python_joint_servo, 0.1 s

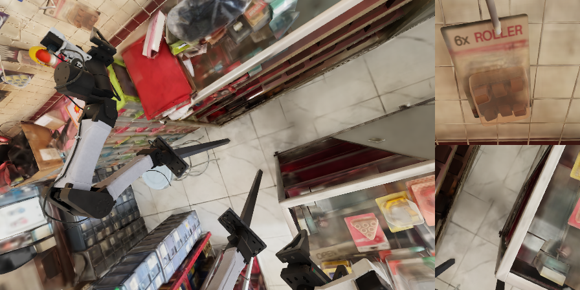R joints -12 77 99 -84 -5 -11, 281 -273 297, 46 0 -89, 0 -100 0, 92. L joints 45 69 43 19 -21 -3, 240 562 275, 39 91 -11, 92 -40 0, 87. Camera 403 -31 669, -28 17 -95, 63 -71 -31
right.servo_j([-0.212, 1.348, 1.723, -1.460, -0.084, -0.188])
right.gripper.move(0.092)
left.servo_j([0.780, 1.211, 0.753, 0.340, -0.374, -0.061])
left.gripper.move(0.087)

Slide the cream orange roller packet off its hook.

left.servo_j([0.789, 1.209, 0.753, 0.443, -0.408, -0.090])
